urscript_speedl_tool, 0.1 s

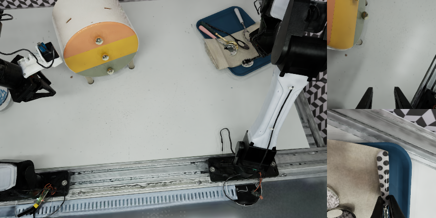R 359 682 540, 25 96 9, 46 -4 -89, 11. L -311 527 307, 37 90 22, 54 -1 -84, 31. Camera 713, -1 91 42, 100 1 0

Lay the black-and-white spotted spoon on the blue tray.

speedl(in_tool([-0.003, -0.004, 0.025, 0.00, 0.00, 0.00]), a=5) # right
rq_move(243) # right
speedl(in_tool([0.000, 0.000, 0.000, 0.00, 0.00, 0.00]), a=5) # left
rq_move(169) # left
